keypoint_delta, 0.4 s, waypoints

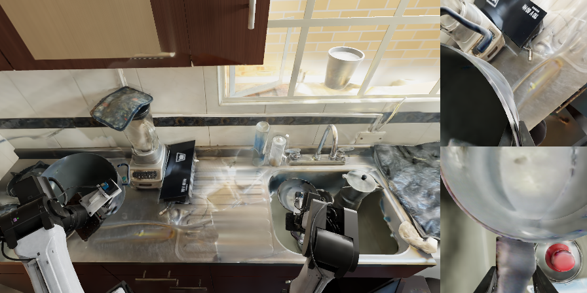R 277 893 431, 3 89 45, 99 3 -13, 37. L -346 579 323, 16 79 60, 69 34 -64, 8. Camera 1043, -2 71 70, 100 3 0

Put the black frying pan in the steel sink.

R495502499517493504443494516 L580478505563493457585503456
